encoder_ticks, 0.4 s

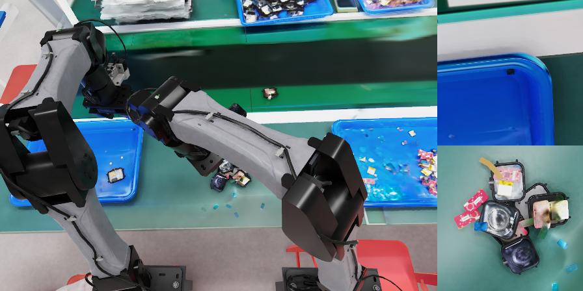R joints 53 115 105 -85 19 104, 256 43 142, 19 -26 -95, -77 -64 2, 16. L joints 10 116 102 -72 1 14, 395 292 112, 5 1 -100, -7 -100 -1, 51. Camera -3 0 702, 46 5 -89, 2 -100 -5
2653,3357,3242,1082,2260,3232,16,2167,3368,3206,1228,2057,2212,51

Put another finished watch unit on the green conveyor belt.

2609,3314,3158,1144,2197,2912,55,2167,3368,3206,1228,2057,2212,51
